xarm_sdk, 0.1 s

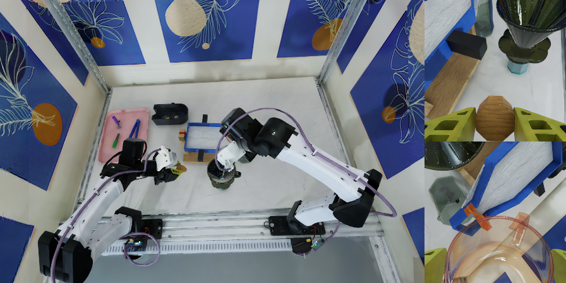R 231 -87 269, 55 21 -81, 52 67 53, 82. L 183 125 155, 22 -81 -54, -97 -26 0, 28. Camera -177 -33 935, 52 4 -86, -1 -100 -5
right.set_servo_cartesian([231.1, -86.8, 269.2, 146.8, 15.4, 132.7])
right.set_gripper_position(753)
left.set_servo_cartesian([183.2, 125.5, 155.3, -179.7, -57.0, -75.3])
left.set_gripper_position(252)

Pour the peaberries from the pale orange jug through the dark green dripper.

right.set_servo_cartesian([245.0, -125.9, 288.4, 145.2, -6.3, 131.8])
right.set_gripper_position(632)
left.set_servo_cartesian([183.2, 125.3, 155.4, -179.6, -57.1, -75.5])
left.set_gripper_position(148)
